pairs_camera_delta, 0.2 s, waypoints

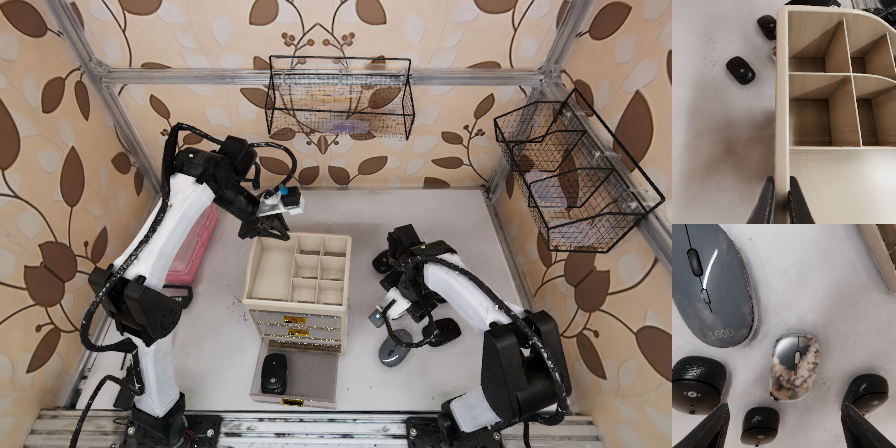R 164 190 862, -3 52 85, -64 -66 38, 81. L -112 22 763, 64 53 56, -9 77 -63, 9. Camera 883, -1 -63 -78

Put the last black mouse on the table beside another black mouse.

R: position x=-2 y=+12 z=-28 rotation rx=+4.6 ry=-2.1 rz=-0.1 grip=+1 | L: position x=+0 y=+0 z=+0 rotation rx=+0.1 ry=+0.0 rz=+0.0 grip=-6
